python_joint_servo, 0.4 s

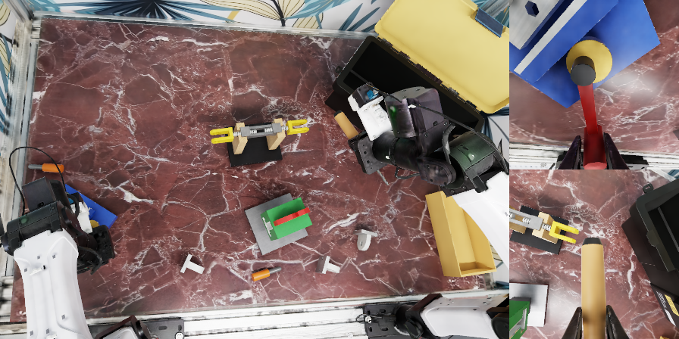R joints 27 96 95 -62 5 -2, 369 -134 217, 42 13 -90, 44 -90 8, 21. L joints 25 82 49 -66 2 7, 166 377 58, -15 -9 -98, 30 -95 4, 21. Camera 153 197 857, 23 -18 -96, -4 -98 17
right.servo_j([0.477, 1.679, 1.661, -1.083, 0.093, -0.029])
right.gripper.move(0.021)
left.servo_j([0.437, 1.431, 0.849, -1.146, 0.027, 0.121])
left.gripper.move(0.021)

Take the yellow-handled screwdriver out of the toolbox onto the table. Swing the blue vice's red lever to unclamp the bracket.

right.servo_j([0.703, 1.849, 1.761, -1.018, -0.034, -0.185])
right.gripper.move(0.000)
left.servo_j([0.465, 1.408, 0.826, -1.124, -0.019, 0.274])
left.gripper.move(0.020)
